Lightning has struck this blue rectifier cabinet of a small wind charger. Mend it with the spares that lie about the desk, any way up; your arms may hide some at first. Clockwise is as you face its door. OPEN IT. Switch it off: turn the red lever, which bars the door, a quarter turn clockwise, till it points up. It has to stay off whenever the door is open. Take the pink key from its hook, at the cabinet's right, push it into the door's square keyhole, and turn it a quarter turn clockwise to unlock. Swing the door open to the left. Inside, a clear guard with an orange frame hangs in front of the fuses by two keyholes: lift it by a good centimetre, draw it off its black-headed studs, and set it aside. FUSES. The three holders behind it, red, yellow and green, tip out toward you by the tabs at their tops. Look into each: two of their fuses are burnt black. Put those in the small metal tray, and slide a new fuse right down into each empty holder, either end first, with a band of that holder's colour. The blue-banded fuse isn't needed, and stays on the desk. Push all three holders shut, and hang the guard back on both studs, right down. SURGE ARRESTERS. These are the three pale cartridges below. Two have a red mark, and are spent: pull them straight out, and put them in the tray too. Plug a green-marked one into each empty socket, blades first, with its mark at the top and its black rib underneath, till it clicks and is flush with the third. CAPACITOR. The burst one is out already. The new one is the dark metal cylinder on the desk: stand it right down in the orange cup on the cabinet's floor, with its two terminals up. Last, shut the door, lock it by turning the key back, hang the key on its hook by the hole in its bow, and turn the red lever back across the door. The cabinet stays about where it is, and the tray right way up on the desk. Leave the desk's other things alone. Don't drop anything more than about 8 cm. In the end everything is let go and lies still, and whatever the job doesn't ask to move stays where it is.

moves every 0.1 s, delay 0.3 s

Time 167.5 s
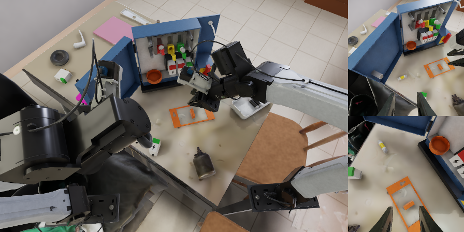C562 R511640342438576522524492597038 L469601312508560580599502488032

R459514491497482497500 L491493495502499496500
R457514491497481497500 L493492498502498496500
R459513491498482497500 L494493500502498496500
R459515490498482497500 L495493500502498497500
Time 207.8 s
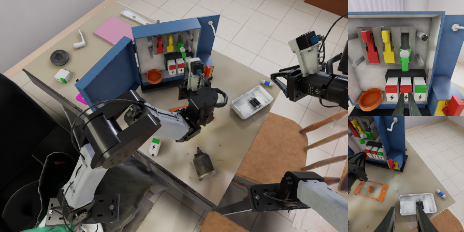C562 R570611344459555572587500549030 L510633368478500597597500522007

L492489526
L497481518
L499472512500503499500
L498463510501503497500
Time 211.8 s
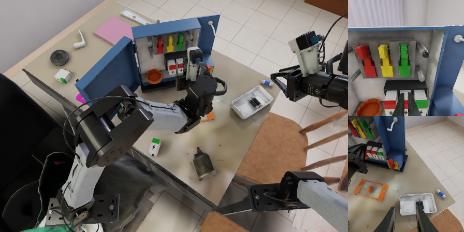C562 R570611344459555572587500549030 L509628373478500598598501522007

hold
R486506503502501501500 L503495488497504499500
R473512506504502502500 L506488477494508499500
R466520506503504503500 L509478468493512496500
R480518504500507503500 L509475477497510492500
R483519507500510504500 L503479477497510491500
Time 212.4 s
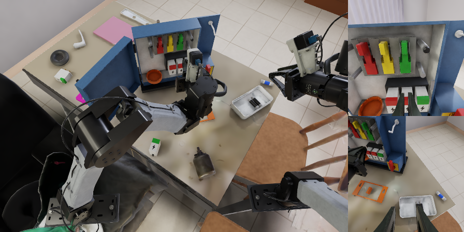C562 R567611345458553574586498551030 L509629371479504598598505521007

R478517510502511504500 L496488474493510495500
R471523510502510504500 L493488467491511496500
R484519508499510503500 L498485478495508493500
R486523508498511502500 L496485478495507493500
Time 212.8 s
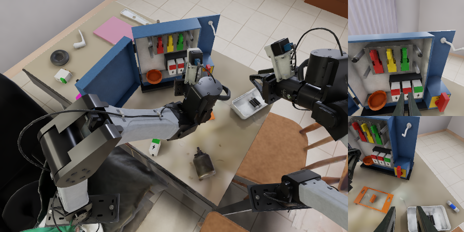C562 R555615347456547577586497551030 L509622361489511599599504511007

R479520510501511503500 L491493475492507497500
R471522510503510504500 L487491469490508497500
R484522508500510502500 L493488479494506494500
R486522508500510502500 L492488480495505493500
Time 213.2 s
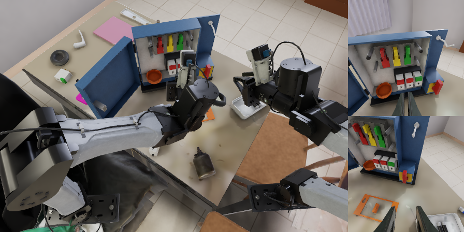C562 R546620349458543580588497547030 L505617352497520598600503503007

R479519510503510503500 L488494476492506497500
R471524509503509503500 L483493470490506498500
R484523506500508501500 L490491480494504496500
R485521507501509501500 L490490481494503495500
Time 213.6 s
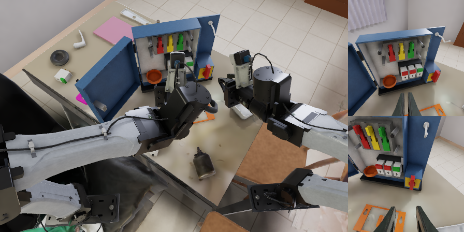C562 R538625352461539583590498543030 L501612344502526597600500498007

R478518509503509503500 L486494478492504498500
R470524509503508502500 L482488473492504497500
R481517507502508501500 L490484482495503494500
R479509509503508503500 L490484482495502494500
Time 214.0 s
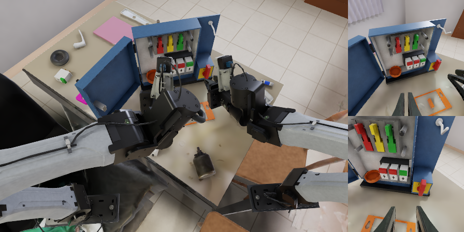C562 R527631355464533587592498539030 L493611334506536593600502493007

R472503513506508506500 L487485480494502496500
R464508514507508506500 L482480475493502496500
R476508509504507504500 L489478484497501493500
R479507511503507503500 L489479484497500493500
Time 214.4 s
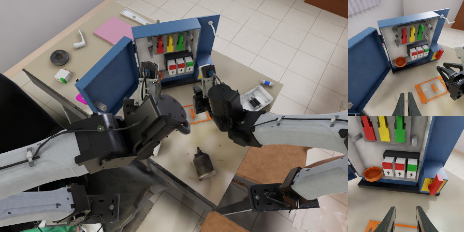C562 R518639356468531589594497535030 L485610326508544589599503489007

R476502516505507505500 L483484480495500497500
R470505517505506506500 L480482478494500497500
R478507512503505504500 L487480486497500493500
R487503515502504503500 L490483489498499493500
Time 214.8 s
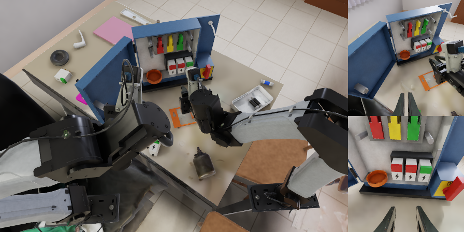C562 R510644359471527592595497531030 L478606318509550586599503488007

R492497519502504504500 L490488489497499497500
R493496520502503504500 L491489490497500498500
R495498520502503503500 L493488492498499496500
R496499518501502502500 L494489493498499497500
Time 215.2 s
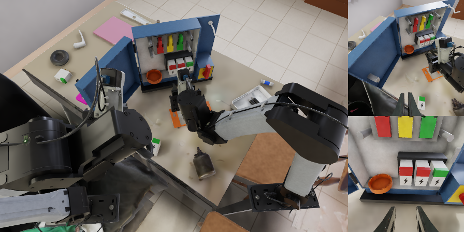C562 R503647363473524593596497528030 L470603312510554584599502487007

R496498514 L498490496499499497500
R496497510 L499490497
R495498507 L498491496
R495499506 L496490496499500498500
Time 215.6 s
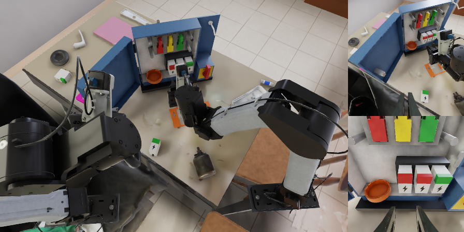C562 R503647367475523594597498526030 L467602309509556582599502488007

R495500505 L496489497
R497501504 L497490497
R499501502 L500492498
L502492500
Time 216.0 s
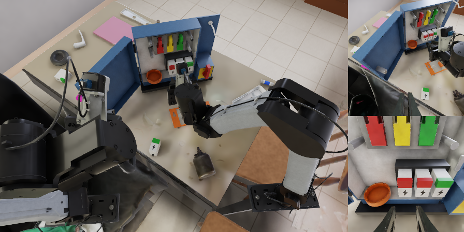C562 R502647368475522594597499525030 L465601307510557581599500488007

L503492501
L502492501
L502492501
L503493501
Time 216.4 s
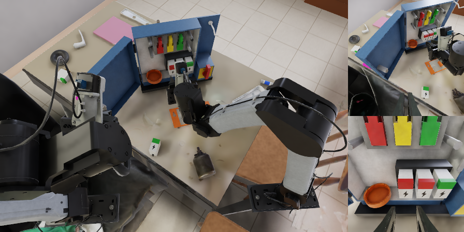C562 R502647369475522594597499526030 L464601307510558581599499488007

L502494501
L501497501
hold
hold
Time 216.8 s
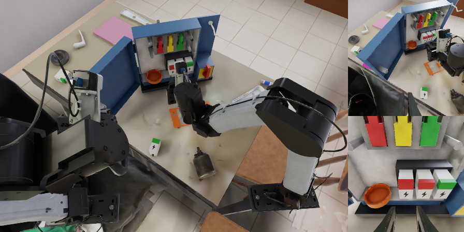C562 R502647369475522594597499526030 L463599307511557581599497488007

hold
hold
hold
hold
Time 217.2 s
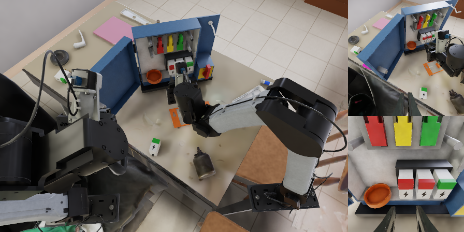C562 R502647369475522594597499526030 L464599307512557581599497488007

hold
R499500505
R498501509
R497501511
R498501507
R497501506
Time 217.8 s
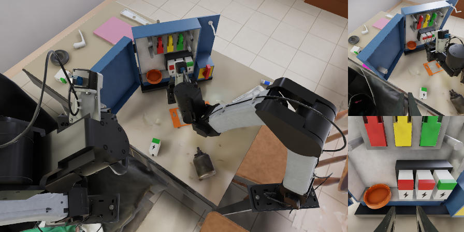C562 R501647370475522594597500525030 L464599307512557581599497488007

R497501506
R497501508
R497502508501499499500
R497501505
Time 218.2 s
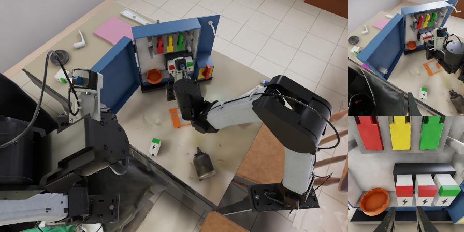C562 R501647373476521595597500525030 L464599307512557581599497488007

R498501502
R498498500
R498497500
R498497500
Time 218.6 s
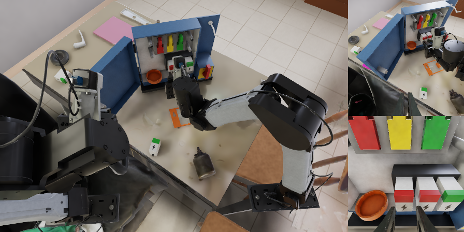C562 R501648375476521595597499525030 L464599307512557581599497488007

R499497500
R499498500
hold
hold
R499499503
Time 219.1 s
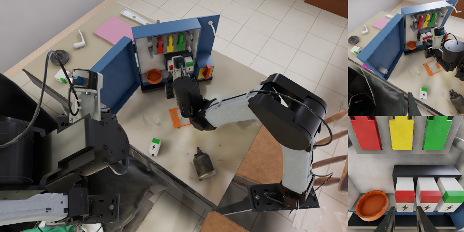C562 R500648375475521595597498526030 L464599307512557581599497488007

R498499506
R498500508
R499503509
R499504505
R499504505
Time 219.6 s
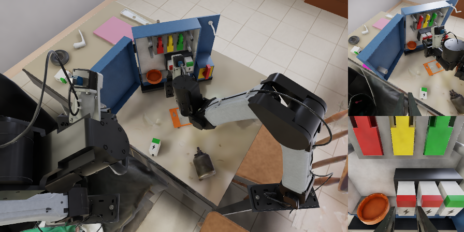C562 R500646376475520595597499526030 L464599307511557581599498488007

R499504506
R500504505
R501505503
R502505502
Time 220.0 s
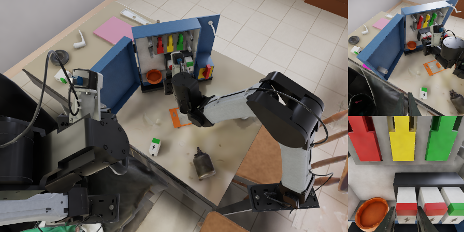C562 R499646378475519595597500526030 L464599307511557581599498488007

R502505501
R502505501
R502505501
R502504501
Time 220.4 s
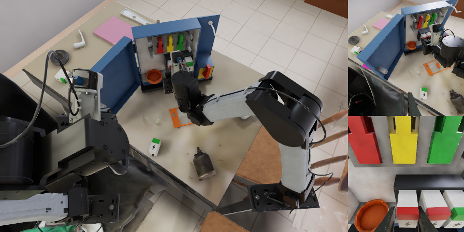C562 R498646379474519595596500526030 L464599307511557581599498488007

R502503501
R502501501
R502501501
R502501501
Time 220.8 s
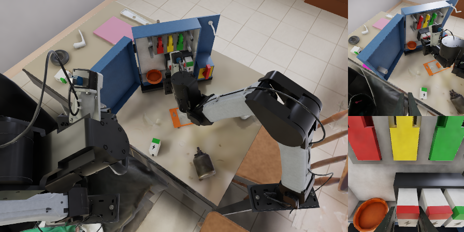C562 R498647379474520594596499527030 L464599307511557581599498488007

R502501501
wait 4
R501500500500501500480
R501500501500501500480
R500499499500500501487
R500499499500501501487
R500500499500501501487
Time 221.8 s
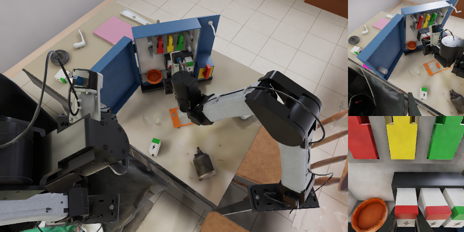C562 R499647380474521594596499526024 L464599307511557581599498488007

R500500492
R500500485
R502500480
R506501476
R509500465
R511499457
R512497452499499501490
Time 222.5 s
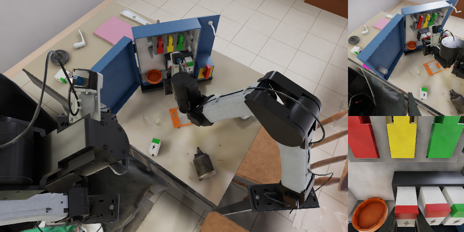C562 R499647379475520595597499525024 L464599307511557581599498488007

R510485452501498504490
R506478466502499506490
R516474476501498505490
R528473482498496503490
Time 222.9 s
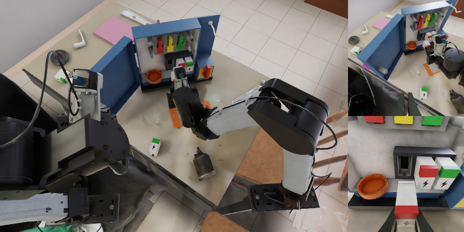C562 R503652366477525594597495525024 L464599307511557581599498488007

R532473483497495502490
R532472487497493504490
R533479488495490503490
R535484487494488501490
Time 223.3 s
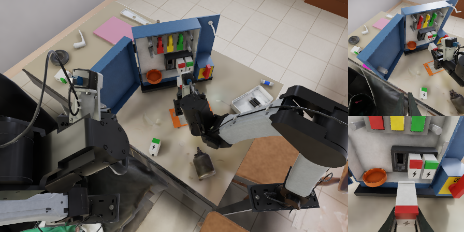C562 R510648359477526594597494525024 L464599307511557581599498488007

R520487488496489502490
R517489487497487502490
R522494485495486500490
R533495484494486498490
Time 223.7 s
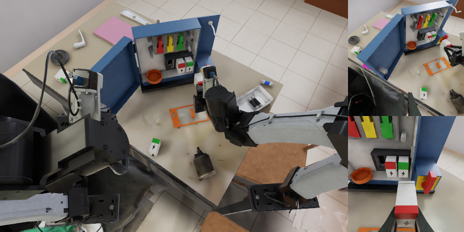C562 R524642358475531592596496527024 L464599307511557581599498488007

R517491486497487501490
R515493486497486501490
R520501485495485499490
R530502484495485499490
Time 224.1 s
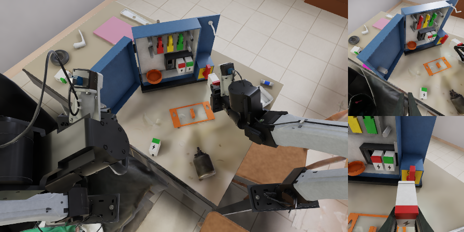C562 R536640357471538588595497532024 L464599307511557581599498488007

R515498485498485501490
R512500484498484500490
R517506483496483499490
R526507483495484499490
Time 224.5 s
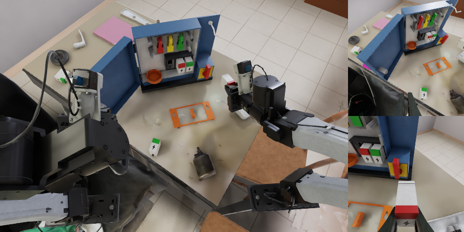C562 R548640355469544584593497536024 L464599307511557581599498488007

R512503484498484500490
R507505484499483501490
R512510484498482500490
R522514484496483500490
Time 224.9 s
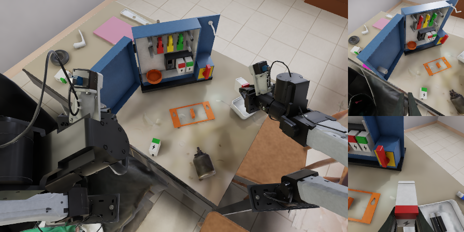C562 R560642354466551579591498541024 L464599307511557581599498488007

R508509485499484501490
R494514488502484502490
R488519490503486502490
R491525489500489502490
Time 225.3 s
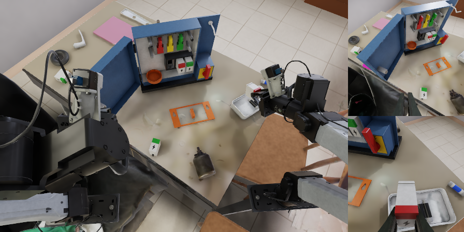C562 R569646352463557574589499545024 L464599307511557581599498488007

R490524488499491502490
R489519490501492503490
R489517490501493503490
R490516490500494503490
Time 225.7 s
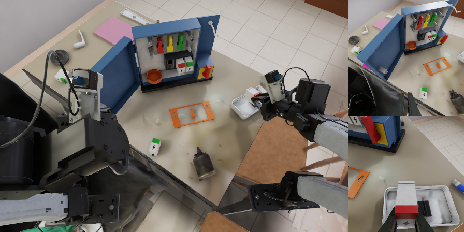C562 R571652351458557571586498552024 L464599307511557581599498488007

R490513490500494503490
R490510490500494503490
R490509490500494503490
R490509491500494503490
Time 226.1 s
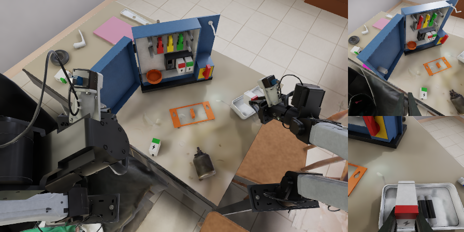C562 R571657351457556571585498553024 L464599307511557581599498488007

R490510491500494503490
R490508490500494503490
R490505490501495503490
R490502490501495503490
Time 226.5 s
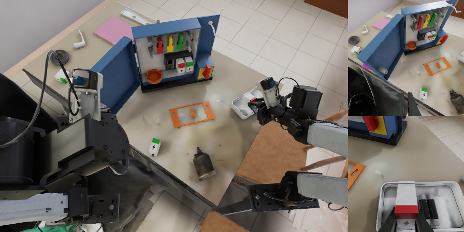C562 R571660351457556570585498553024 L464599307511557581599498488007

R490502490500495503514
R490502490500494502511
R490501491500494502508
R492500492501495502500
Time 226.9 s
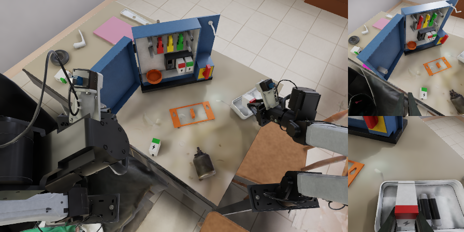C562 R571661351457556571585498553025 L464599307511557581599498488007

R494499495501497502500
R496498497
R498497499
R499498500
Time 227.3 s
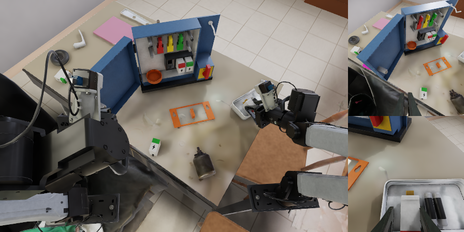C562 R570662349454556569583500556035 L464599307511557581599498488007

hold
hold
hold
hold
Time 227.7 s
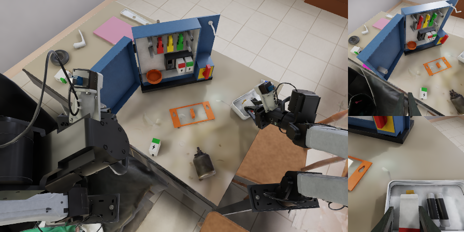C562 R569662349452555569582500557035 L464599307511557581599498488007

R500484500
R500467500
R489454508504502500500
R479446519510503501500
R470464518508507503500
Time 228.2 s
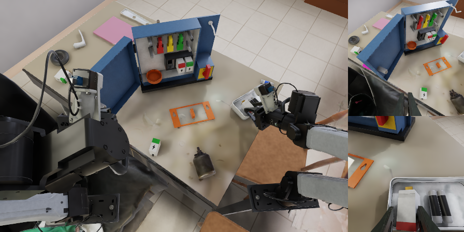C562 R569662346452558566582503557035 L464599307511557581599498488007

R469481517506512504500
R469490519505516505500
R486501514500516503500
R488508513499517503495
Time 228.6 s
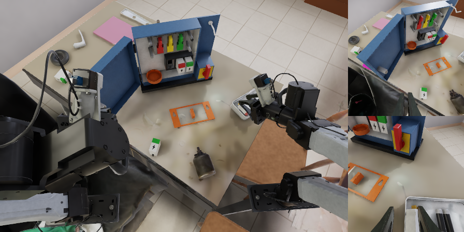C562 R558648349448550570579498561035 L464599307511557581599498488007

R482504515502517503495
R473506514502517504500
R487507512500516502500
R487501516502517503500
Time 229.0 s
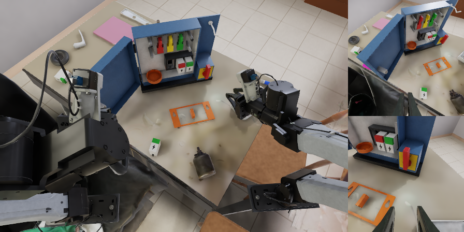C562 R546645352451542576583497555031 L464599307511557581599498488007

R479493520505516504500
R469492521507516505500
R482492519505514504500
R482493519505515504500
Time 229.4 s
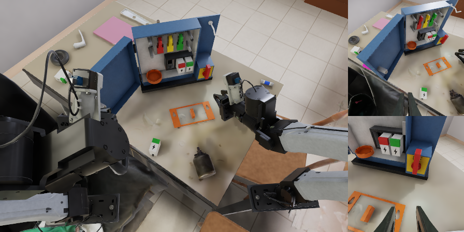C562 R537648353456539581587497549030 L464599307511557581599498488007

R476491520507515505500
R465491520508515506500
R480494516505513504500
R483494519505514504500
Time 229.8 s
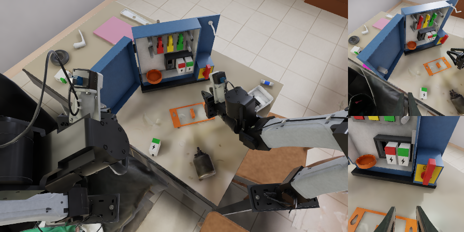C562 R527648356461533586591497542030 L464599307511557581599498488007

R482493521506513504500
R477494521506512504500
R482496518505511504500
R491496519503509503500
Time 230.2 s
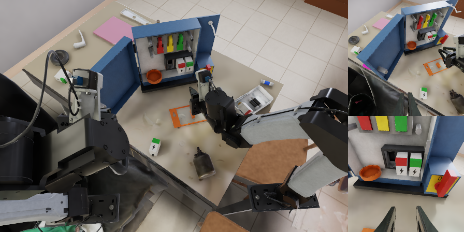C562 R517647360466527590593498535030 L464599307511557581599498488007

R497497520502508503500
R499497520501506502500
R500499519501505502500
R502499519501505501500
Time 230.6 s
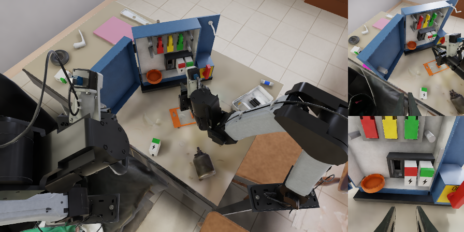C562 R510647364470522593595498531030 L464599307511557581599498488007

R501501518501505501500
R500500518501504501500
R500499517501504501500
R500498515501503501500
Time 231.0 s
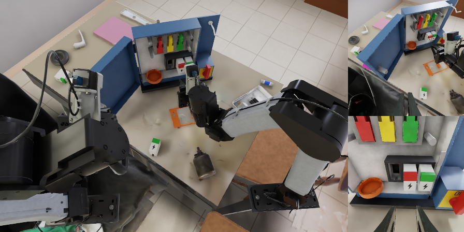C562 R509647367472522593596498529030 L464599307511557581599498488007

R500498512
R500499510
R500499510
R500499510
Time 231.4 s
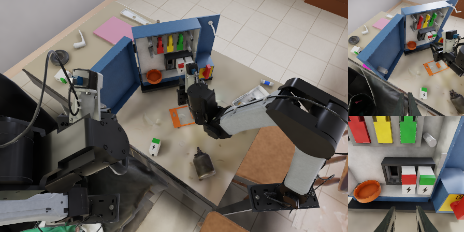C562 R509647369473522594596499528030 L464599307511557581599498488007

R500499510
R501500507
R501500504
R501500502
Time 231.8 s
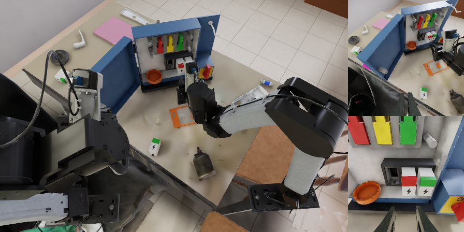C562 R509647370473521594596499527030 L464599307511557581599498488007

R501499502
hold
hold
hold
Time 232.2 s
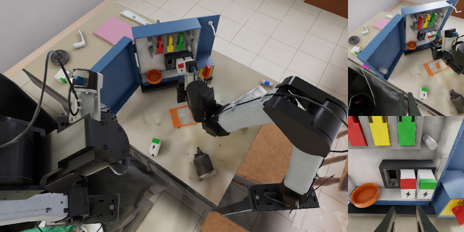C562 R509647371474521594596499527030 L464599307511557581599498488007

hold
hold
hold
hold
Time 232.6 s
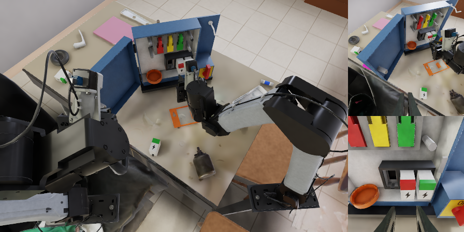C562 R509647371474521594596499526030 L464599307511557581599498488007

R500501505
R499501508
R498501510
R497501506
R496501505
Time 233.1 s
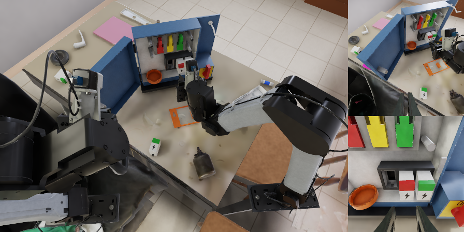C562 R509647372475520595597499525030 L464599307511557581599498488007

R495502505
R494502507
R494502507
R495502504
